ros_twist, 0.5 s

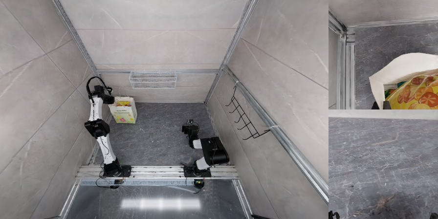R 369 -289 80, 90 -5 -43, -4 -100 4, 92. L 552 444 228, 58 -2 -81, -7 -100 -2, 3. Camera -118 -56 906, 64 0 -77, 0 -100 0

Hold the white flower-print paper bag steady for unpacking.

right_twist: {linear: {x: 0.000, y: 0.000, z: 0.000}, angular: {x: 0.00, y: 0.00, z: 0.00}}
right_gripper: {position: 0.092}
left_twist: {linear: {x: -0.086, y: -0.087, z: 0.047}, angular: {x: 0.19, y: 0.06, z: -0.21}}
left_gripper: {position: 0.000}
